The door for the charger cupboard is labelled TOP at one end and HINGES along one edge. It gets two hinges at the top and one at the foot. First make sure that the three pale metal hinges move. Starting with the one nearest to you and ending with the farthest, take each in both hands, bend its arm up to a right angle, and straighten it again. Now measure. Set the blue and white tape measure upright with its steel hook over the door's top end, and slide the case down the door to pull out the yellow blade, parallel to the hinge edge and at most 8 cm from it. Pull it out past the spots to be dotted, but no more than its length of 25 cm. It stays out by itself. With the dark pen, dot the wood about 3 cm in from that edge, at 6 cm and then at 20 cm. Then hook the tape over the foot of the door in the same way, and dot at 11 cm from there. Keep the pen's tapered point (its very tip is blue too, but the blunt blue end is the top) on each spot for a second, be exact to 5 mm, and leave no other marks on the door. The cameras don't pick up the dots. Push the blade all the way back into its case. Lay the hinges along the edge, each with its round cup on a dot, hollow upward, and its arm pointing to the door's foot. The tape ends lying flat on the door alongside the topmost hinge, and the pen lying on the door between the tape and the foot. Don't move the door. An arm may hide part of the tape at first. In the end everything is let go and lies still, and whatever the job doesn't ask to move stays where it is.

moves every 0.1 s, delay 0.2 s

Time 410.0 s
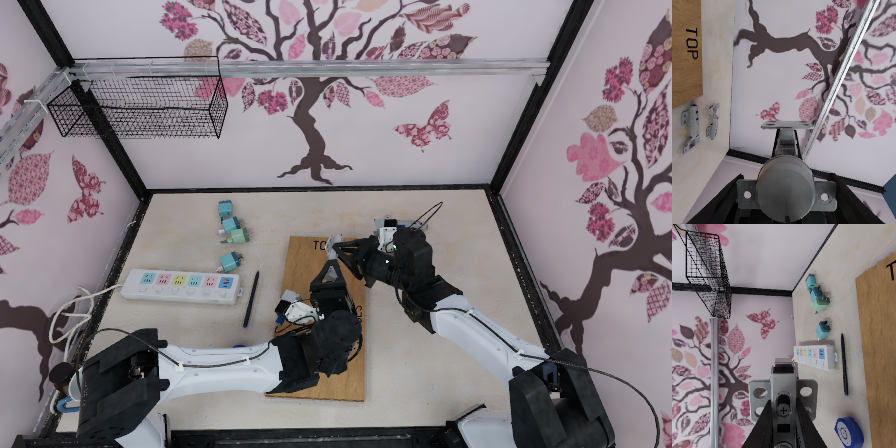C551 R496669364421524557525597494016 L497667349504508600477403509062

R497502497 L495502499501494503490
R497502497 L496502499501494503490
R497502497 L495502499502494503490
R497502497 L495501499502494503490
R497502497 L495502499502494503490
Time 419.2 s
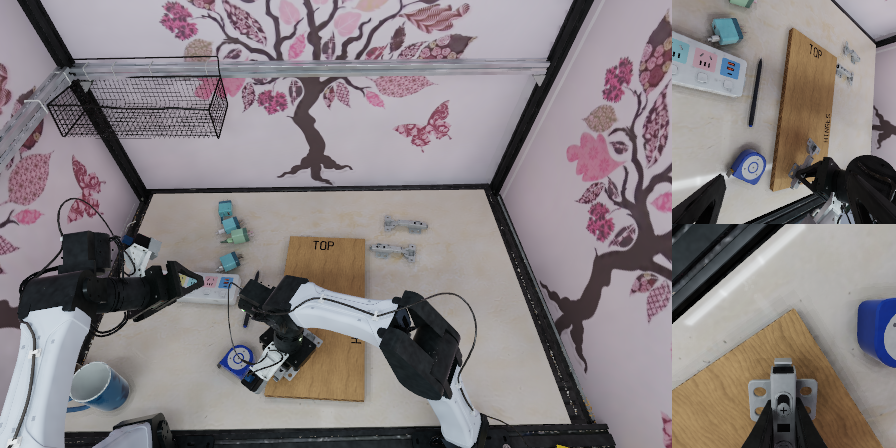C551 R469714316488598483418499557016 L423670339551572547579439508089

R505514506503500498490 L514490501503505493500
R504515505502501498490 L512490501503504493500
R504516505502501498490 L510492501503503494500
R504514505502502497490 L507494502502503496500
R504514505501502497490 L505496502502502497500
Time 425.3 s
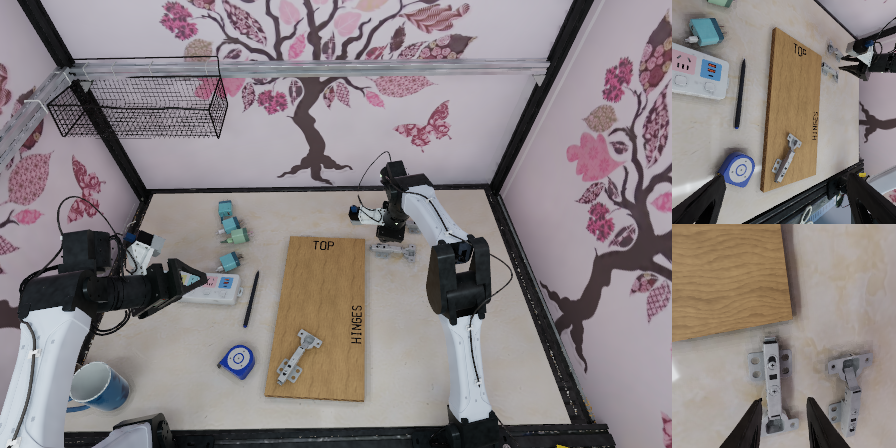C551 R529710404486596523520480596034 L426668340557567547575434503089

R508508503499505498500
R508508502498505498500
R508508502498505498500
R508508502498505498500
R508508502498505498500
R508508502498505498500
R508508502498505498500
R507507502499505499500
R505503502499504499500
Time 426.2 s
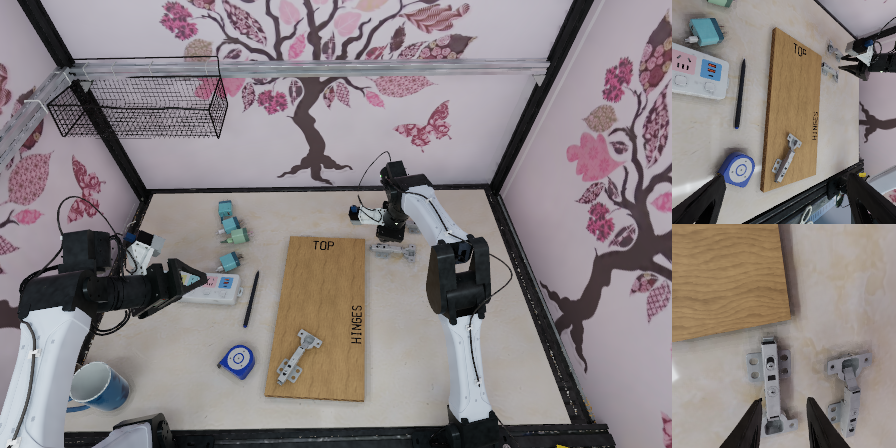C551 R530711404487597522521481596034 L426668340557567547575434503089

R503499502
R503498501
R502498501
R502499500
R502498500
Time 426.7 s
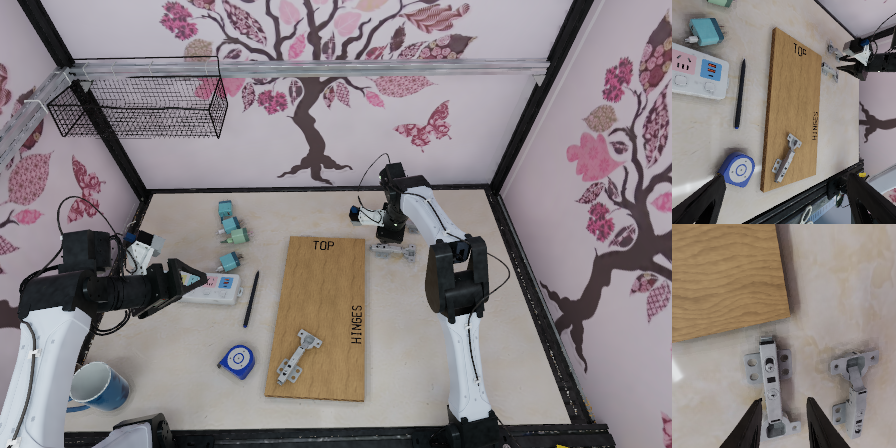C551 R530712404489597522524481595034 L426668340557567547575434503089

R502499500
R502499500
R502499500
R502499500
R502499500
R502499500
R502499500
R502501498501499501500
R503503496501498502500
R503510493502496503500
R502509494504494505500
R499506501507494506500
R495501510509495506500
R493502514508496505500
R493507512506497504500
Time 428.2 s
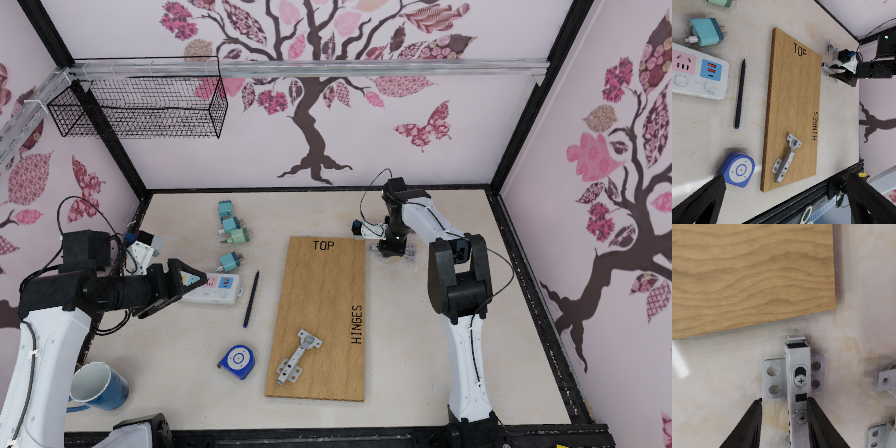C551 R532722401487597519521484596034 L426668340557567547575434503089

R494508508504497503500
R495510504502498502500
R496510500500498502500
R496507499
R497506499
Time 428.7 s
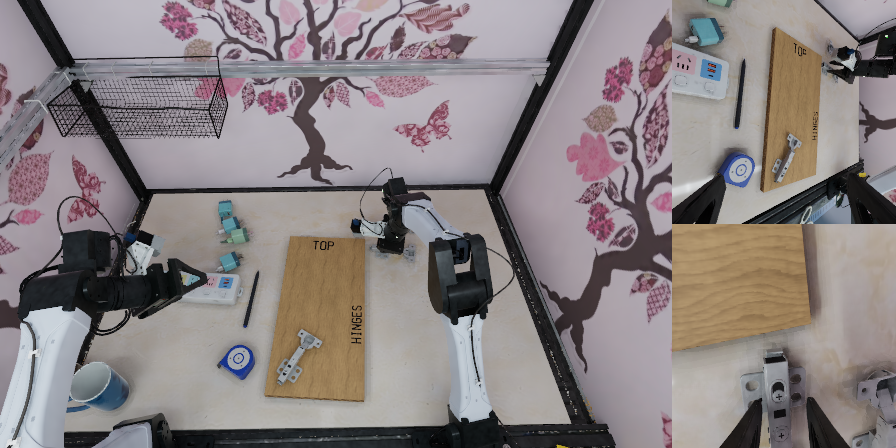C551 R531723404485596524521479596034 L426668340557567547575434503089

R497505499
R497505499
R497504499
R497504499
R497504499
R497504499500498502500
R496504499500498502500
R496504498500497502500
R497504498500497502500
R497504498
R497504498
R496504498
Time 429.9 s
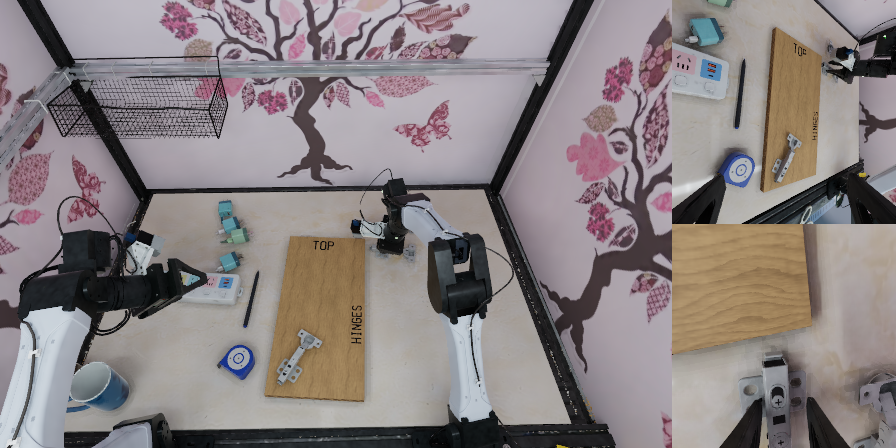C551 R530724404484596524520479596034 L426668340557567547575434503089

R497504498
R497504498
R497504498
R497504498
R497504498
R497504498
R497504497
R497504497
R498504497
R499502497
R499500497
R499500497499500500466
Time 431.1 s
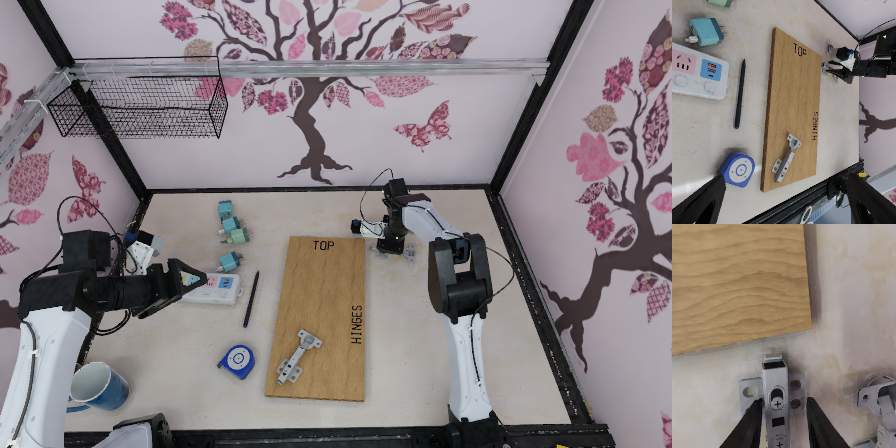C551 R530724405483595525519479596034 L426668340557567547575434503089

R499500497499500500466
R500500498499500500483
R500500498499500500483
R500500498499500500483
hold
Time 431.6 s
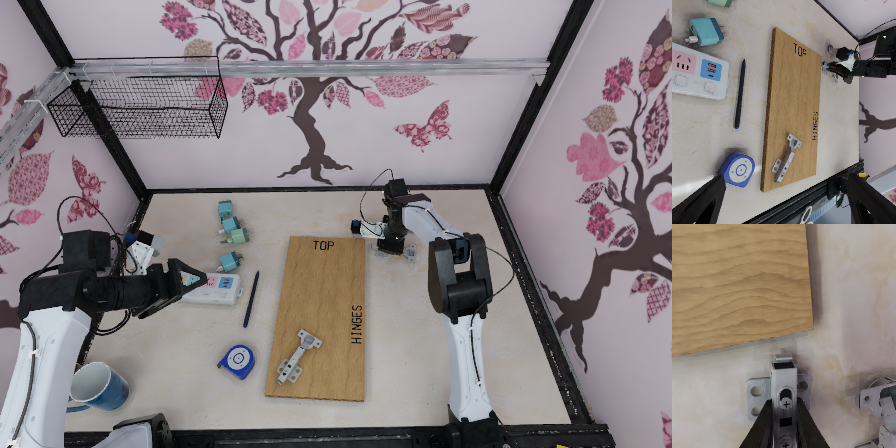C551 R530724404482595524519479596018 L426668340557567547575434503089

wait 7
R500485500502500500490
R500469501504500500490
R501453501504500500490 L501501503
R501437501504500500490 L502503506
R500430505506501501490 L509511520502498501500
R500432506508501501490 L514519532504496502500
R497447500506502503490 L526526547508493501500
R494459496503504506490 L533525559512489499500
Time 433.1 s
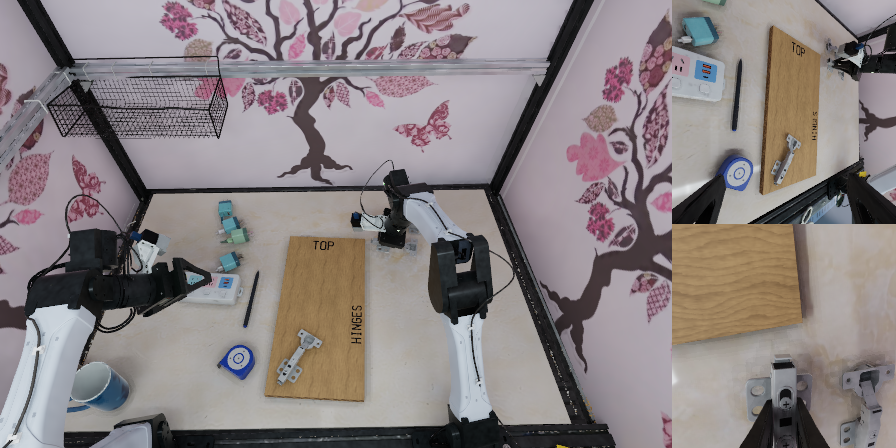C551 R530715404483596522519481596018 L429670341558567546575434501089

R483462492500509514490 L545518561517486494500
R473459490499513520490 L553508561521484489500
R463452486495518527490 L562494548523482480500
R456448480492520531490 L567482539524481472500
R452446475487521534490 L567469519522482463500
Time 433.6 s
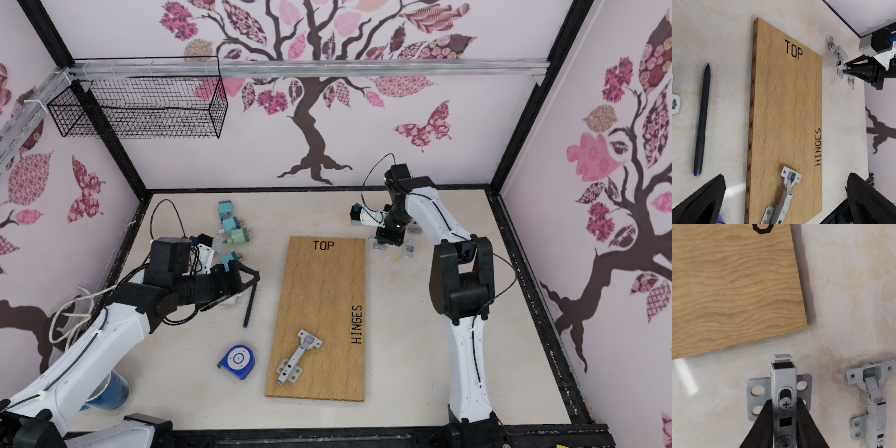C551 R525709400471594517531492595018 L453689354560562551573431498089

R452447471483521535490 L565458506520483456500
R453445470480520535490 L555448489516486450500
R455443468477520534490 L546441478512488445500
R457441467474518533490 L529438473508491446500
R458441466472517532490 L517437471505493447500
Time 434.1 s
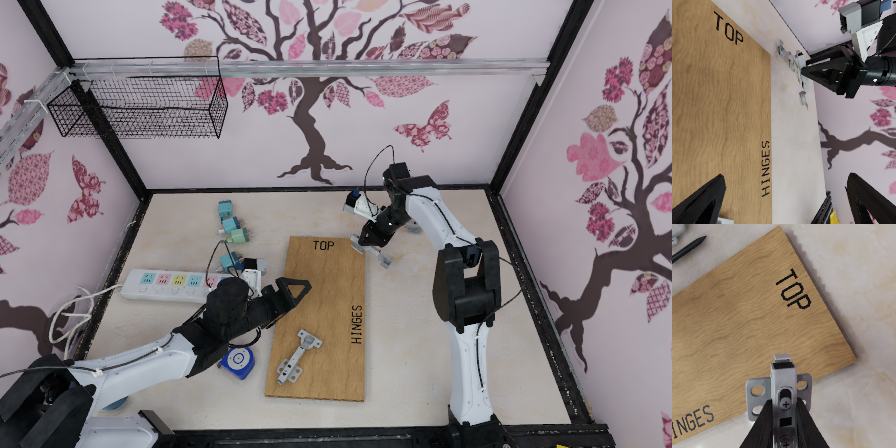C551 R512700391445583508550525583018 L479691348572534561546412494089

R461440464469514532490 L504441481503493456500
R464439463467513531490 L498448489503494464500
R468437464466511530490 L496457501503494475500
R471435464466509529490 L498468508502494483500
R476438468469506525490 L502476513502495488500
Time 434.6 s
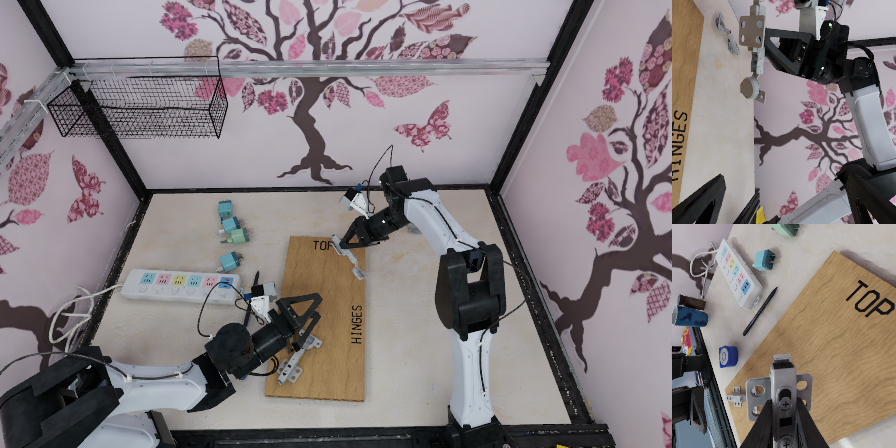C551 R498687379420559493549572548017 L488679336578498563502400494089

R480442472473504523490 L507478515502496491500
R486453479481502518490 L507476514503496491500
R490462484488501513490 L504473512504496491500
R493467489495500510490 L501475509504496491500
R494470491500499509490 L499477508504496492500
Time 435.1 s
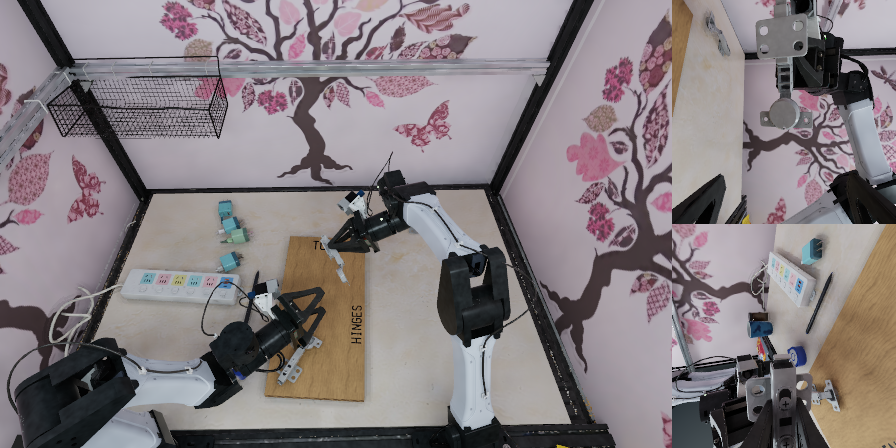C551 R493678371409539484537592515017 L490679338577496564499400495089

R495472492502499508490 L499477507503496492500
R495472493504498507490 L499477507503497492500
R495471493504498507490 L499477507504497492500
R495471493505498507490 L499477507504497492500
R495471494505498507490 L499477507504496492500
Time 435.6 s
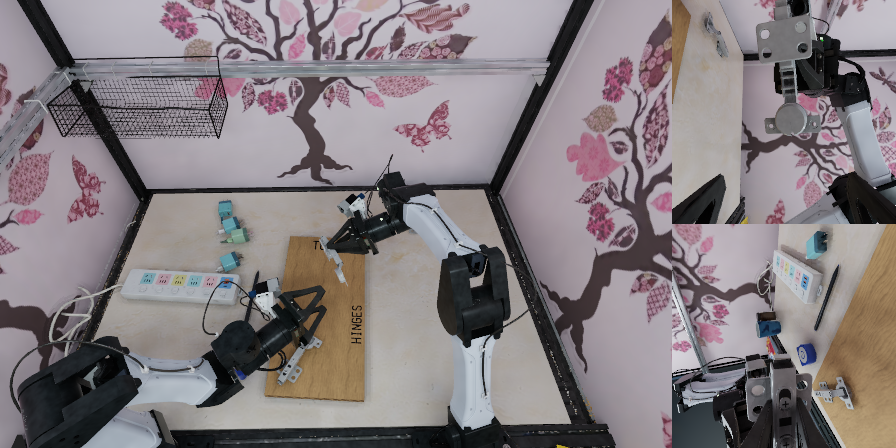C551 R492678371409537483536593511017 L490679339577496564499400496089

R495471494505498507490 L499477507504497492500
R496471494505498507490 L498477507504496492500
R496471494505498507490 L498477507503497493500
R495471494505498507490 L498478507503497493500
R495471494505498507490 L498478507503497493500
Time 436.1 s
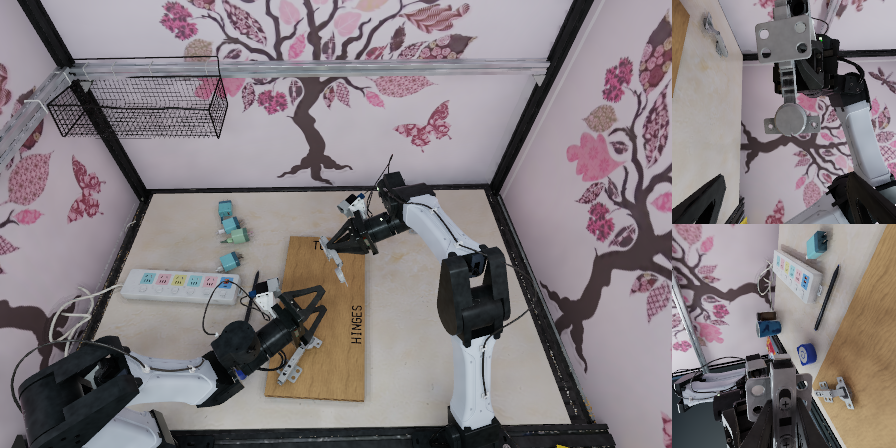C551 R492678371409537483536593510017 L490679339577496564498400495089

R495471494505498507490 L499478506503497493500
R495471494505498507490 L499478506503497493500
R496471494505498507490 L499478506503497493500
R496473495505499506490 L499478507503497493500
R498478497505499505490 L499478507503497493500
R498485499504499503490 L499480505503497493500
R498489500503499503490 L498484504503497494500
R499490500503500502490 L498484504503497494500
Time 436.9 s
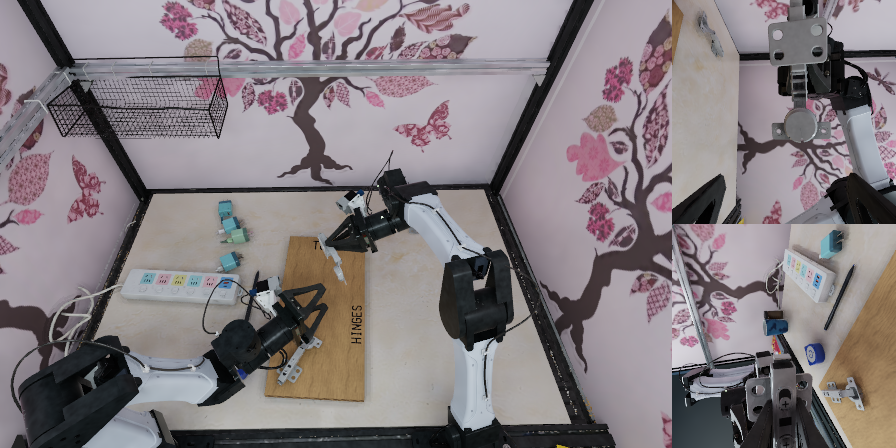C551 R492673369408534483532594513017 L491677339576494564497400495089

R499491500502500502490 L497484505503497495500
R499492500502500502490 L498486504502498495500
R499492500502500502490 L498486504502498495500
R499492500503500502490 L498486504502498495500
R499492500503499502490 L498486504502497495500
R499492500503499502490 L498486504502497495500
R499492499503499502490 L498487503502498496500
R499492500503500502490 L498487503502498496500
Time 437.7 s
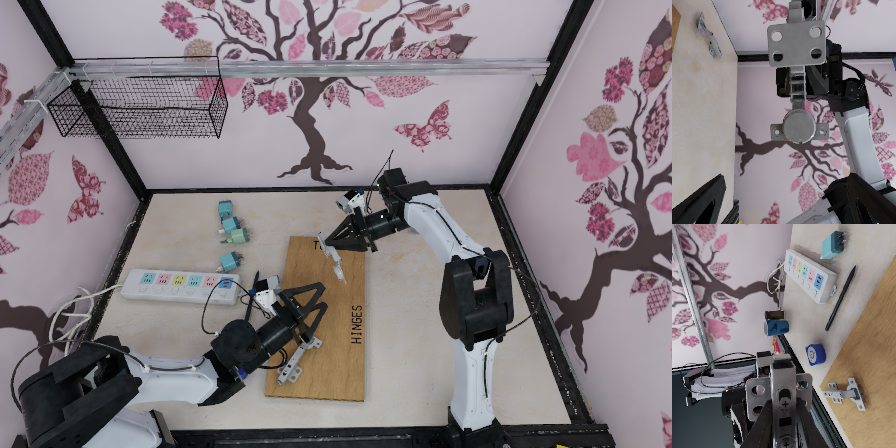C551 R492672369407534483532594513017 L491676340576493565496400494089

R499492500502500502490 L499487503502499496500
R500496500501500501490 L501481505501498495500
R501500500500500500490 L503475507501496494500
L502477506500496494500
L499483504500497496500
L505489507498496496500
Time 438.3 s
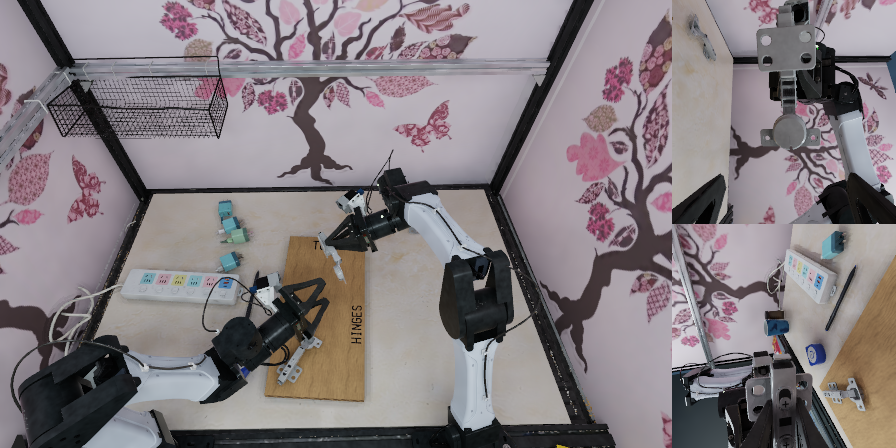C551 R492672369407534483532594513017 L492672341574490567493400494089

L514490512497495495500
L522496518498496495500
L525508522498497497500
L520508521498497498500
L516497519500498497500
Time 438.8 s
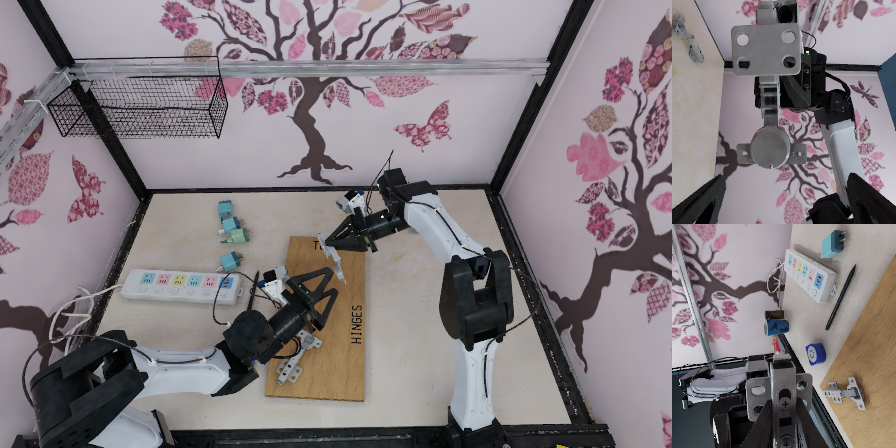C551 R492673369407534482532594513017 L498672346572490569490401496089

L509485514502498495500
L506487510502498496500
L502495506
L500497505
L499497504
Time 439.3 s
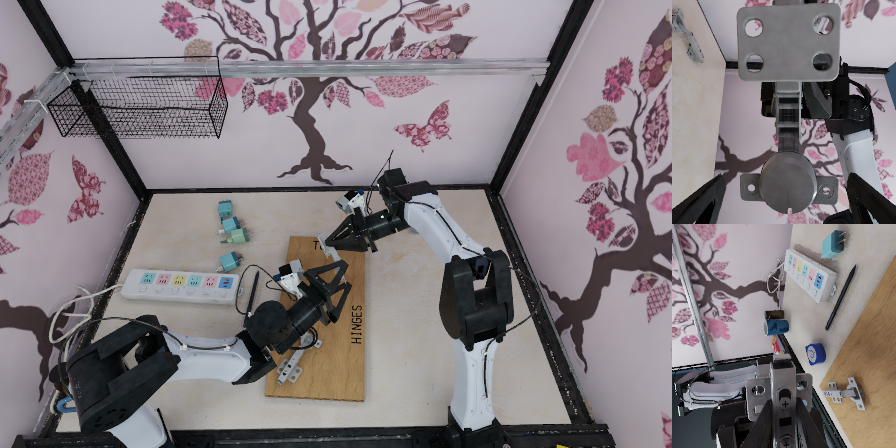C551 R492673369407534482532594513017 L503672349571490569489401496089

L499496504
L499496504
L499496504
L499496504
L499496504
L499496504
L499495504
L499495503
L499496502
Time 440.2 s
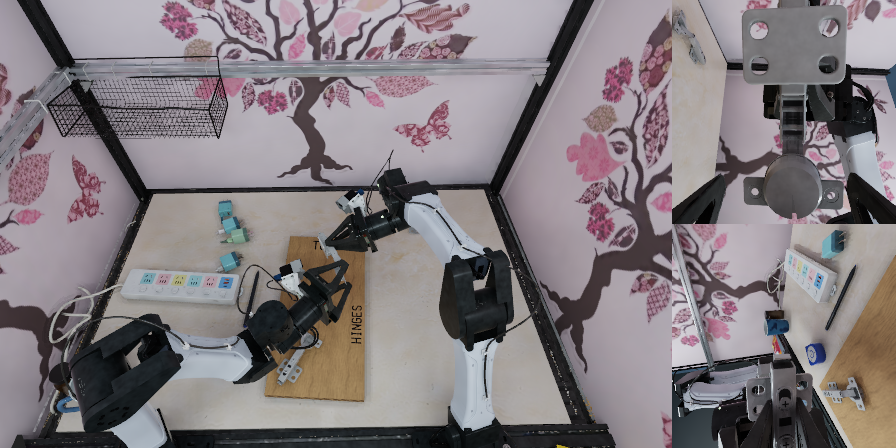C551 R492673369407534482532594513017 L503672350571490570489401496089

L499498502
L499498502
L499498501
L499498501
L499498501
L499498501
L499498501
L499498501
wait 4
L500500500500500500460
L500500500500500500460
L500500500500500500460
